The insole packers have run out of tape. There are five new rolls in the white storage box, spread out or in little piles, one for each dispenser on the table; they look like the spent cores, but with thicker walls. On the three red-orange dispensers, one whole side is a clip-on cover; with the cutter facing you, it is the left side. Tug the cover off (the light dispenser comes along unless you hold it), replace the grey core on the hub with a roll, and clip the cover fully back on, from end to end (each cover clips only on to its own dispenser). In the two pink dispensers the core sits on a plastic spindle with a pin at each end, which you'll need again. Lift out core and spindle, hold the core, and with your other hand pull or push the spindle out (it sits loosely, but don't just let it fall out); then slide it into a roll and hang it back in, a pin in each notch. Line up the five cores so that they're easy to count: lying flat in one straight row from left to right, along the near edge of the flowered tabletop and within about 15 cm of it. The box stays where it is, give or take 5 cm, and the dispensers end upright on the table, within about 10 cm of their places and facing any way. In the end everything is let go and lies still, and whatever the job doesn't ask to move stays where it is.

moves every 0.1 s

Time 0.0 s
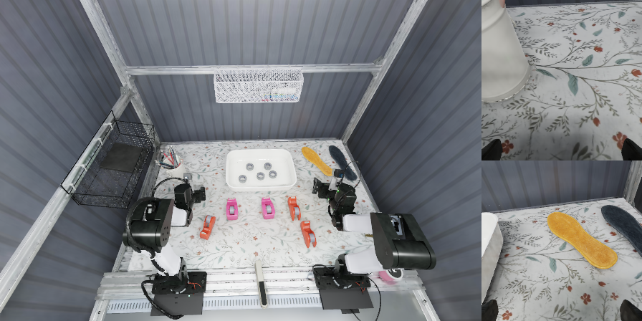C551 R597695379505532595599512491096 L437712381493549587600507505096

L507495487493502500460
L514491475486505500460
L512489477488504500460
L515492471484505501464
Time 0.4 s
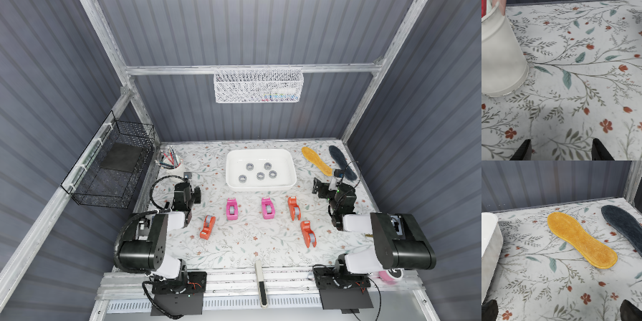C551 R597695379505532595599512491096 L439707376495554584600507502040

L517501465478506501473
L514503469481505501490
L515497467481505501500
L516499462478505501500
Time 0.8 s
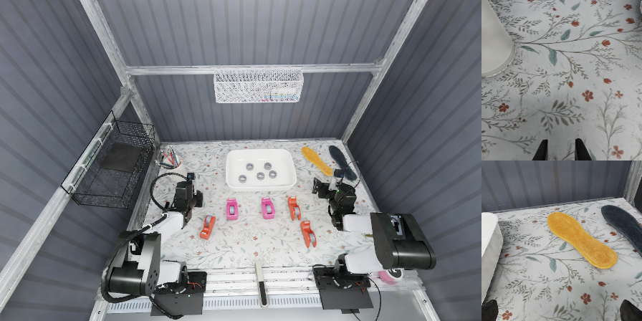C551 R597695379505532595599512491096 L444705368499567574600508495022

L514499467481504501500
L513495464481504501500
L514497459478503501500
L512497463481503501500
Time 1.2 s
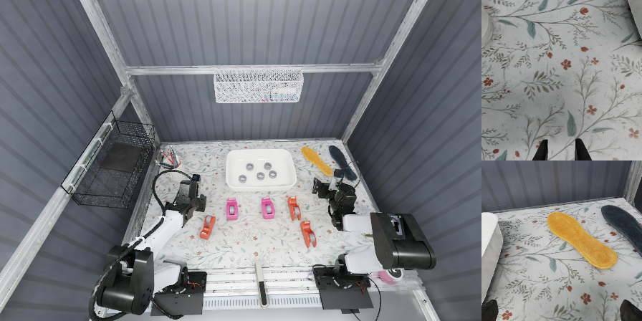C551 R597695379505532595599512491096 L450703359503578562599507487022

L513494461481503501500
L512496456480502501500
L511496461482502501500
L512495459482502501500
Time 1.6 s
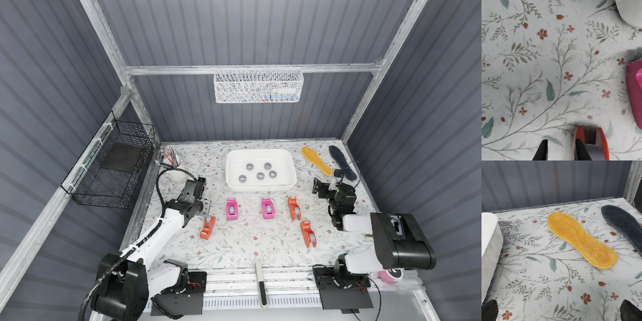C551 R597695379505532595599512491096 L455701349505587549598505480022

L512497456481502502500
L512497459482502502500
L510500462484501502500
L506503466486500501500
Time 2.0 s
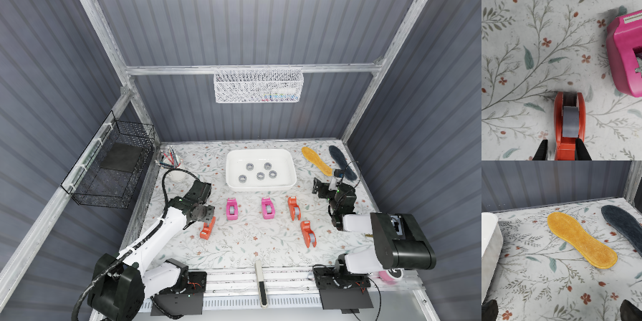C551 R597695379505532595599512491096 L460701338505594535597504475022

L506505469487500501500
L506504474489500500500
L505503478491500500500
L503501485493499500500
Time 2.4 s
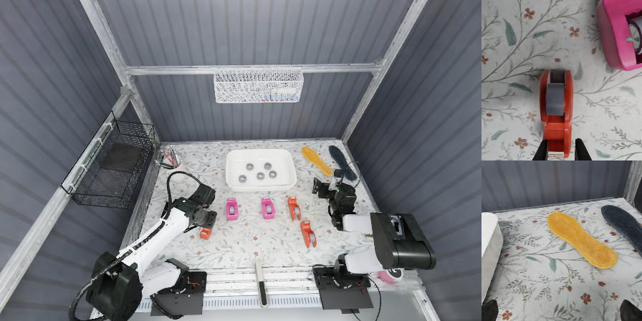C551 R597695379505532595599512491096 L462702332505596526596502473022

L501504489495498500500
L500506492496498500500
L500508493497499500500
L500511493497499501500
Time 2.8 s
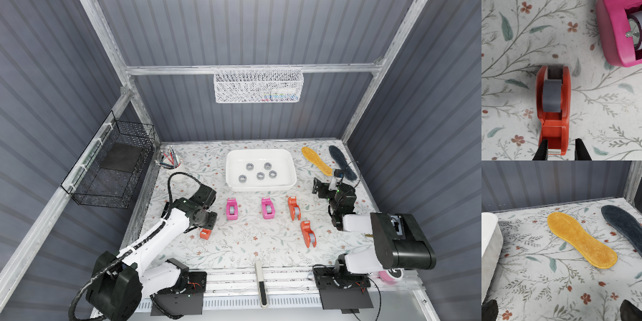C551 R597695379505532595599512491096 L462703331505597525597502474022

L500513493496500501500
L500512494497499500500
L499508495
L499505495
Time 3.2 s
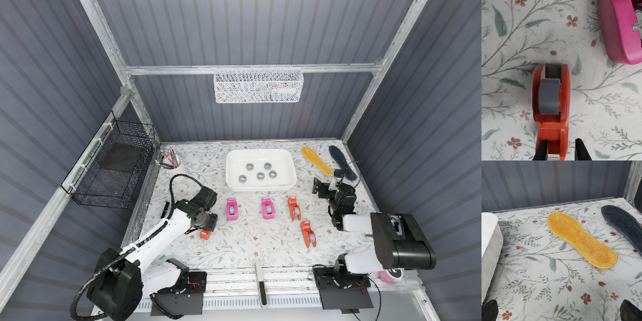C551 R597695379505532595599512491096 L462706330505597524596502474022

L499503495
L499503495
L499503494
L499503495
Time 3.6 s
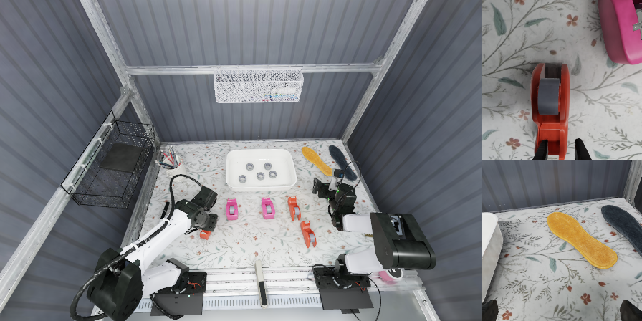C551 R597695379505532595599512491096 L462706330505597524597501474022

L499502496
L499501497
L499500497
L499500498
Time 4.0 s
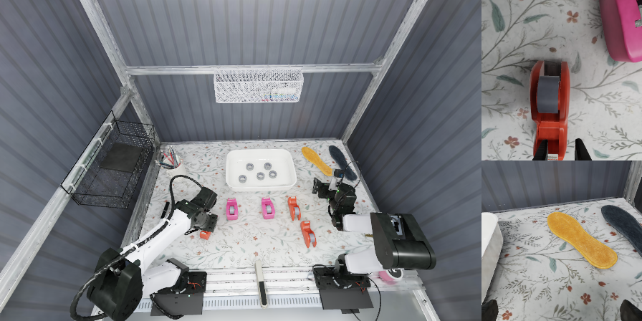C551 R597695379505532595599512491096 L462707330505597523597501475022

hold
hold
hold
hold
L500505499500501501500
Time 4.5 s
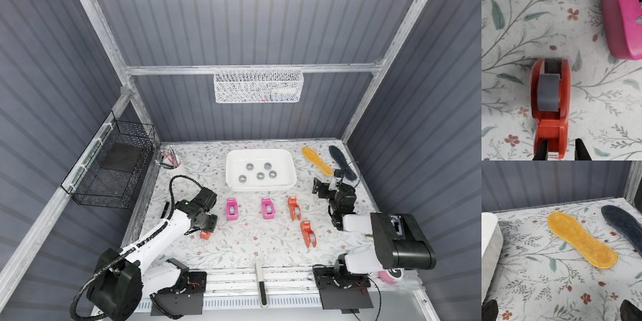C551 R597695379505532595599512491096 L462707329505597522597501475022

L501511499
L501516500
L502516503
L502512506
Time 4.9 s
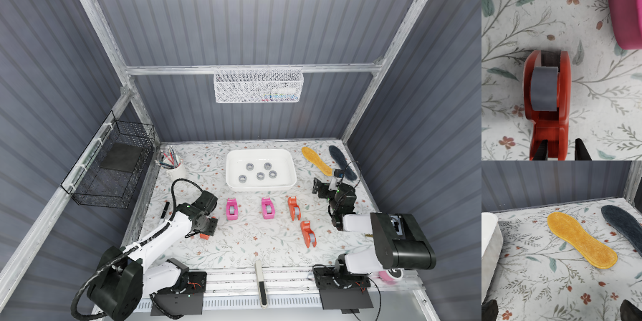C551 R597695379505532595599512491096 L462711327504598520596502474022

L503510507
L503508507
L502510506
L502509505
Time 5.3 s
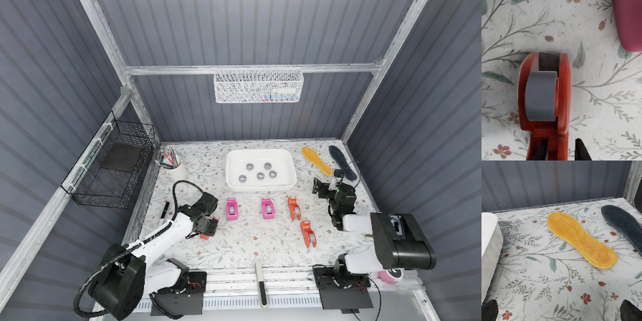C551 R597695379505532595599512491096 L462714327504598521596501474022

L502509505
L502509506
L502507505
L502504505
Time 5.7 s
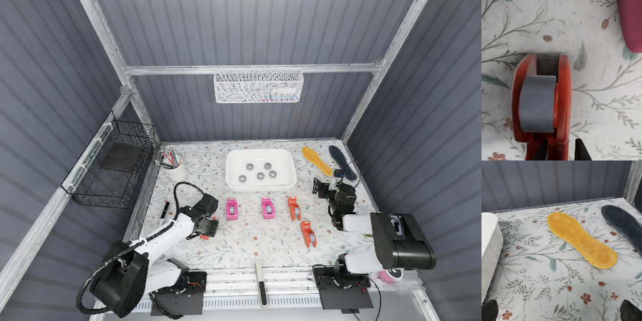C551 R597695379505532595599512491096 L462716328504598521596501474022

L501502504
L501502504
L501502504
L501502503
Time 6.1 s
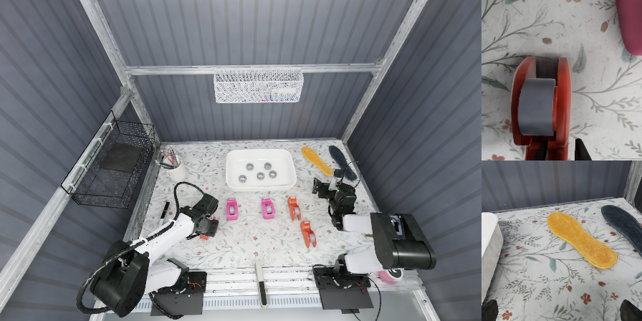C551 R597695379505532595599512491096 L462716328505597522597501474022

L501501503
L500501502
hold
hold
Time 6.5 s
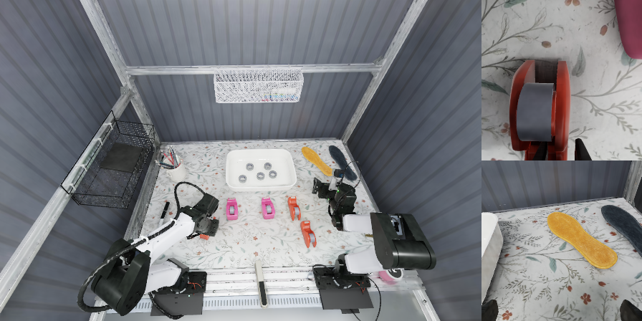C551 R597695379505532595599512491096 L463717329505597522597501474022

hold
hold
hold
R500500500500500500464 L499500500500501500478
R500500500500500500464 L500500500500501500478
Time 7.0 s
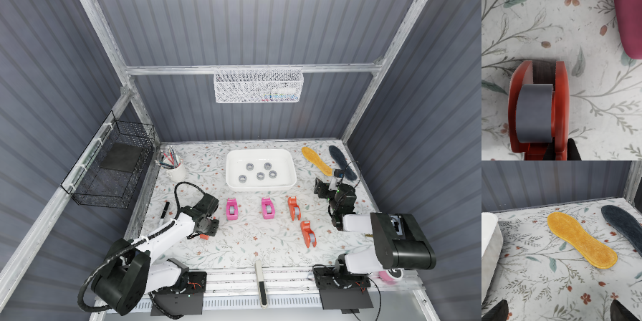C551 R597695379505532595599512491070 L463717329505597522596501474010

R500500500500500500480 L500500500500501500491
L500500499500501500491
L500500500500500500491
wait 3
R486496495494494500500 L500495500
R472493490489488500500 L500490500
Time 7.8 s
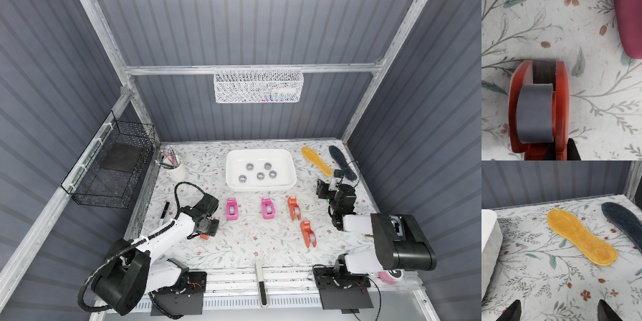C551 R596695378503535593599512492060 L463717329505597522596501473010

R474491491490489500500 L500490500
R467489491488486500500 L500485501
R463498487482484500500 L501481502
R469502487484486500500 L502481504
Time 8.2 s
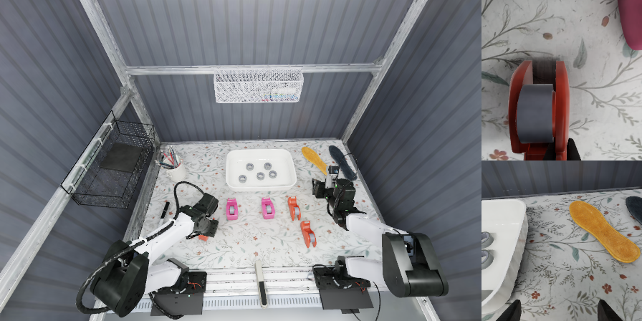C551 R586690376492544590599512503060 L462715327504598520596502473010

R466498484483484500500 L503480505503501499491
R463500481481483499500 L501479504503502499491
R468499484485486499500 L501482504503502499491
R466495483485485500500 L494478506507508500491
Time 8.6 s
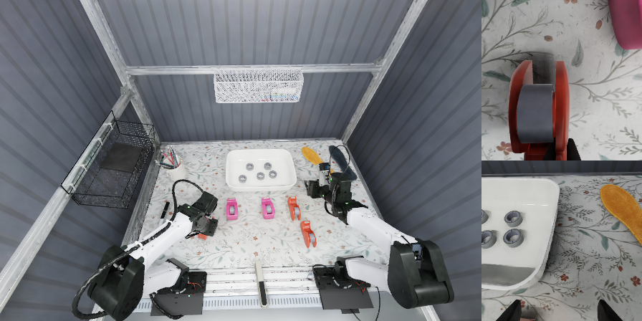C551 R577690373480556580598513515060 L462712327504598521596502471010

R465496480482484499500 L487476506511514502491
R470494484486486499500 L488479506510513502491
R466493483485484499500 L486481504511516503491
R465499478481484499500 L483485501510519505491
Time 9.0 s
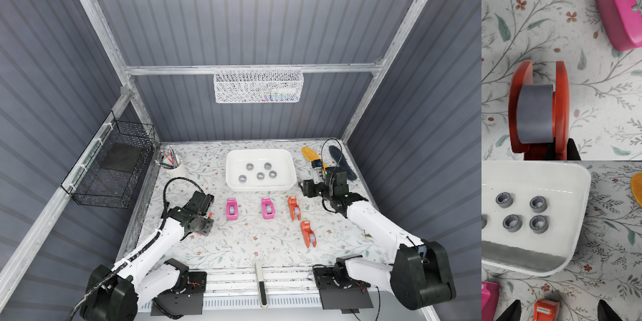C551 R567687370470566569595516526060 L458706329507595531591507460010

R470501480484486499500 L485489500508516504491
R467497479483485499500 L486485501509518504491
R466498477482484499500 L487485502510521504491
R470498481485486499500 L490487501508517502491
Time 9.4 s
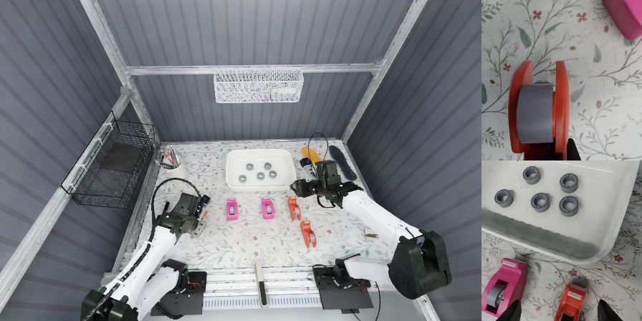C551 R557686366462575554591520537060 L451702330507592539584516449010

R468497479484485499500 L492485502510520502491
R466497475481484498500 L494483503510523502491
R471496479484487499500 L496486503509519502491
R468495477484486499500 L502484504510521502491
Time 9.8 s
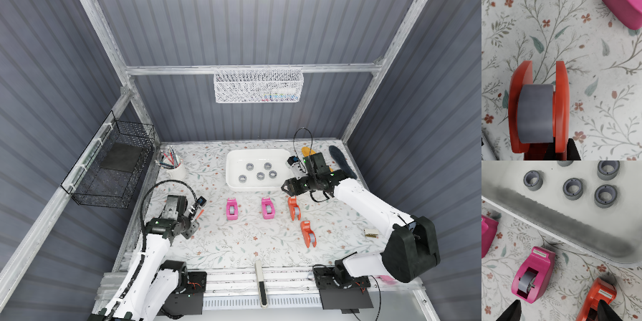C551 R547684362457582538586524545060 L447699330510589545575523438010

R468497473481485498500 L506482506512523502491
R471497477484487498500 L507484506510519500491
R468496476483486498500 L510482509512520501491
R469497471481485498500 L517481512513522501491
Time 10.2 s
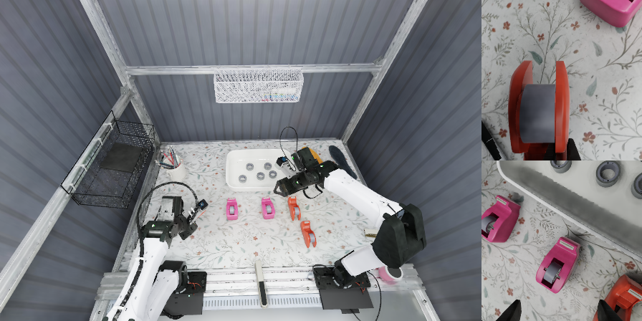C551 R537683358455587521580529552060 L447697331515586549562530427010

R472496475483487498500 L516482512513519500491
R470499473481486498500 L519481515515519500491
R469502469479485496500 L523480516516521500491
R474501473482487497500 L521483514514518499491
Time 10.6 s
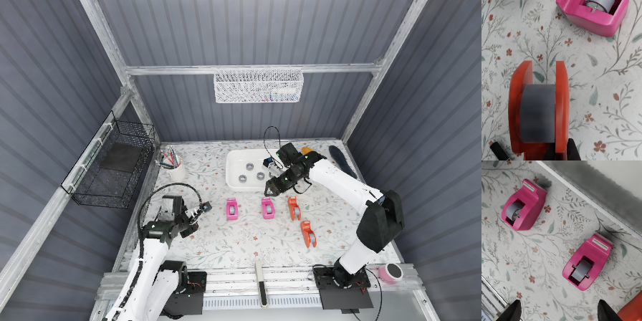C551 R526683354455589502574536557060 L451694333522582553547539421010

R472505471481486497500 L524486514514519499491
R473507468479486496500 L527488514515520499491
R475505473482488497500 L526488512514518499491
R482507475486491498500 L529488513516519499491
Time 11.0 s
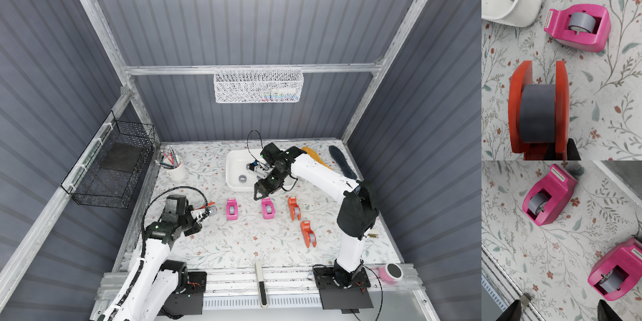C551 R516686350458590485569542560060 L457694335529578555532546417010

R493508477490495498500 L531488514517520499491
R496507481493497499500 L536490514519524500491
R494511484494497499500 L538489515520525500491
R496511485494498499500 L540488515521526499491
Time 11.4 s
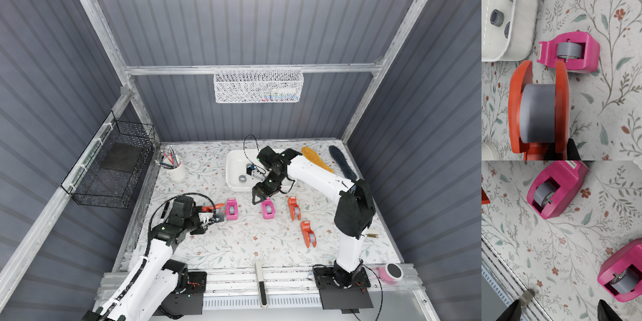C551 R515688347460590481567543560060 L465696337539573557512557419010

R497507488495499500500 L540488515521526499491
R498505490495499500500 L541487515522526499491
R499503491495499500500 L542487515522526498491
R499502491495499500500 L543487514522526498491
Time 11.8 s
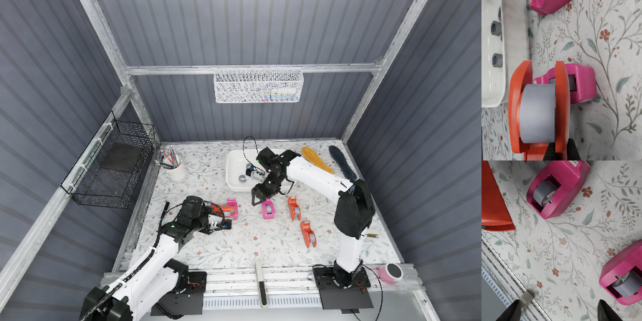C551 R514689346460590480567543560060 L475700339550568554489566426010

R499502491495499500500 L544487513522526498491
R499503491495499499500 L545486512523527497491
R500503493496499499500 L546486511523527497491
R500503495497499499500 L545487510522526497491
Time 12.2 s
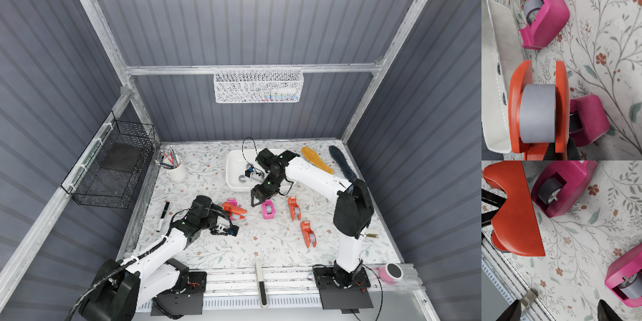C551 R513690345459589478567545559060 L486703340560564549470574440010

R501501497 L543486509521524496491
R501499498 L537485508518521495491
L533483507516517495491
L529482506514514494491
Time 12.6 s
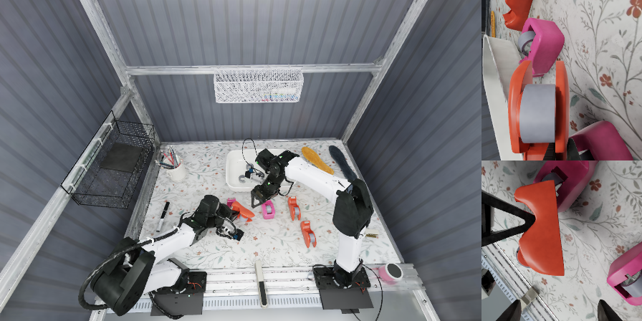C551 R514690344460589476567546559060 L494705341567560544458579455010

L527482506513512494491
L524481507511511494491
L522482507510510494491
L522481506509509494491
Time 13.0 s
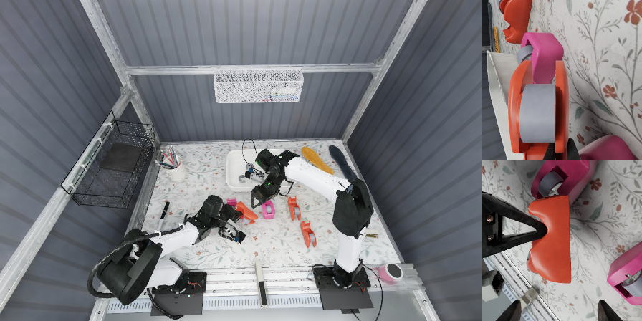C551 R514690344460589476567546559060 L498707341570559541454581462010

L523480507509509494491
L523479507509509493491
L519478507508507493491
L516478507506505493491
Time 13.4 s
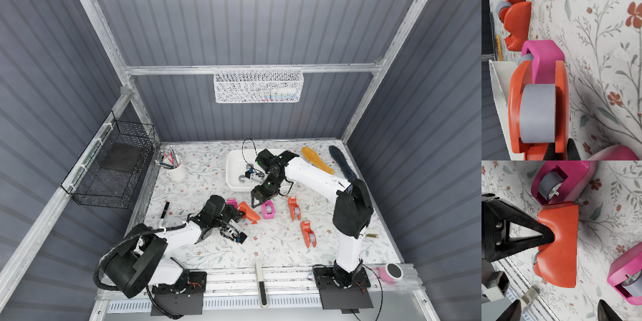C551 R514690344460589476567546559060 L500707341571558540452581467010

L514478506505504493491
L514479506505504493491
L513479505505504493491
L513480505504504493491
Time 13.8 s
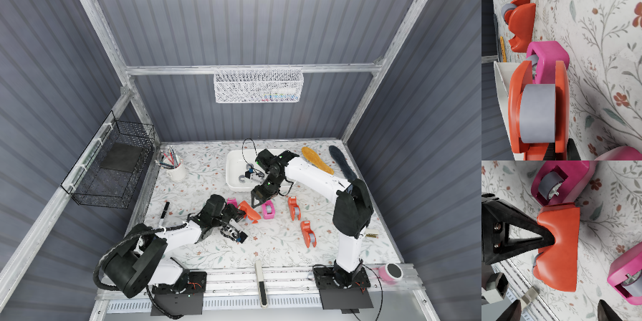C551 R514690344460589476567546559060 L501705342573556540453583469010

L511482505504503494491
L508488503502502496491
L504495500
hold
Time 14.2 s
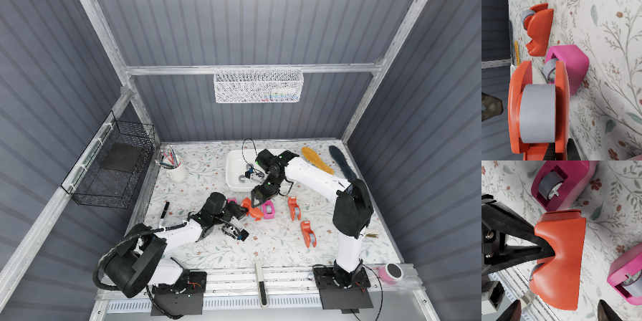C551 R514690344460589476567546559060 L504701343576551539456586474010

hold
hold
hold
hold
hold
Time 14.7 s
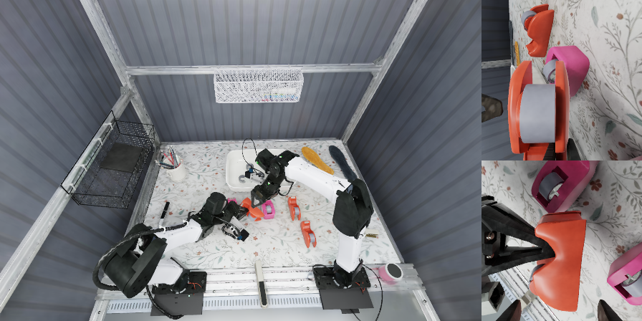C551 R514690344460589476567546559060 L504701343576551539456586473010

hold
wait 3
R498504497
R497508493499501500500
R497508493
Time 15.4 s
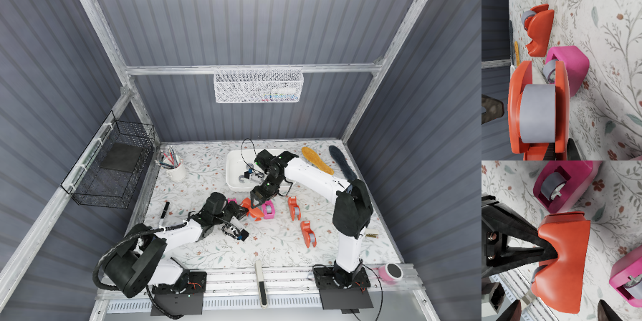C551 R513691343460589476566546559060 L504701343576551539457586473010

R498511493
R498511496
R499509497
R499510497
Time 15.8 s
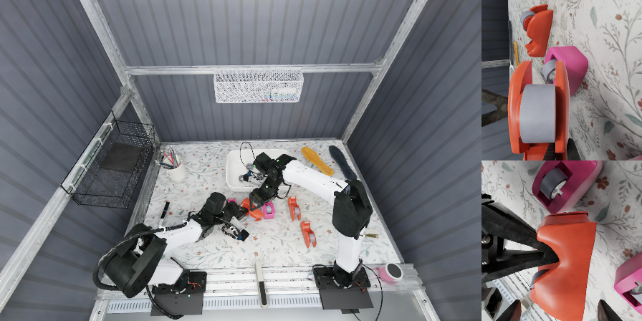C551 R512693342460588476566546559060 L504702343576552539456586472010

R498510497
R498511496
R498512495
R498513495
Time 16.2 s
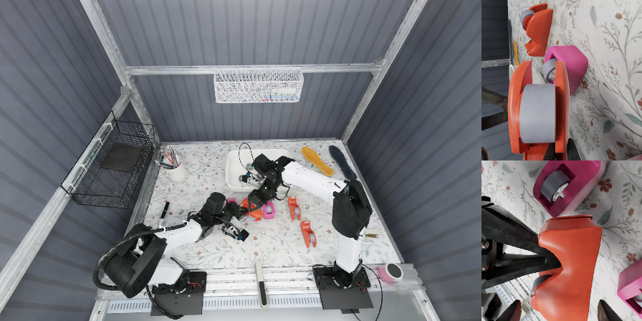C551 R510694342460588476566546560060 L504702343576552539456586472010

R500512496
R501509497
R502507499
R502507498
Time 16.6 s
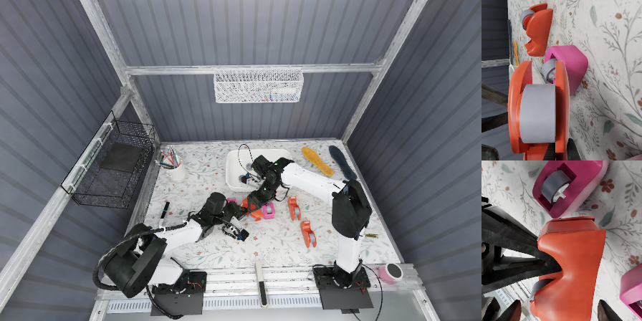C551 R510695341460588476566546560060 L504702343576552539456586472010

R503507498
R503507498
R503506498
R502503499
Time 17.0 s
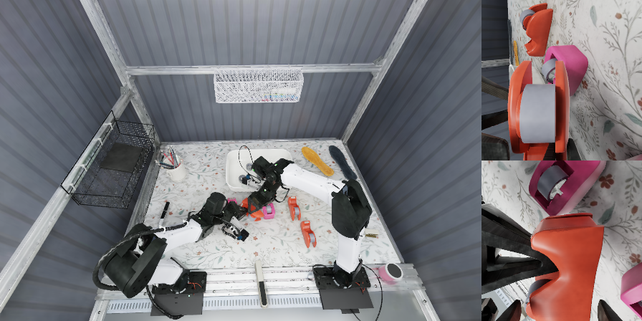C551 R510697341460588475567546558060 L504702343576552539456586472010

hold
hold
hold
R501501500500500500460
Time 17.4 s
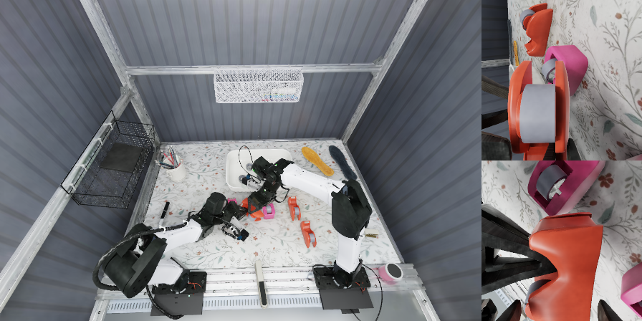C551 R510697341460588475567546558053 L504702343576552539456586472010

R500500500500500500460
R500500500500500500460
R500500500500500500460
R500500500500500500460
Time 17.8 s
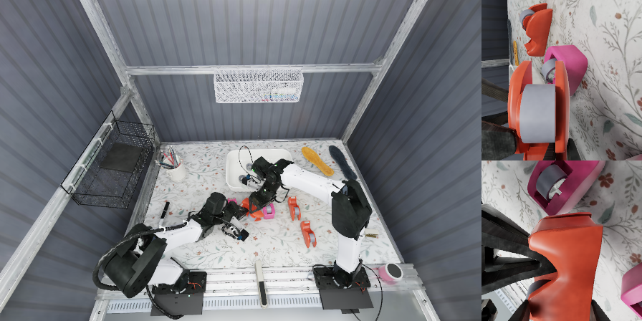C551 R510697341460588475567546558046 L504702343576552539456585472010

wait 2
R502498501
R503496502
R504494502
R503492503
R503490503
R504488503
R505486504
R506486504
R507483505 L499502499
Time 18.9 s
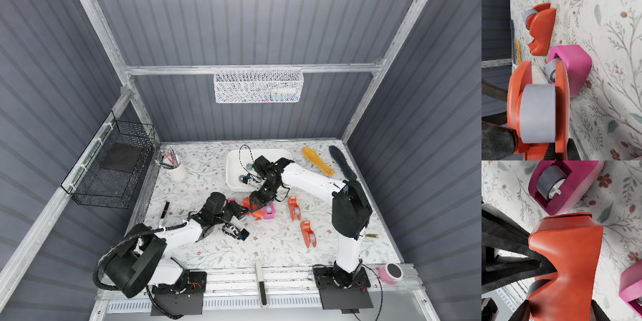C551 R511696341460588475567546558046 L504701343577550540457586474010

R508481505 L498503499
R510479505 L498504498
R512479505501500500490 L497507497
R526479507502502497490 L497510495497500503491
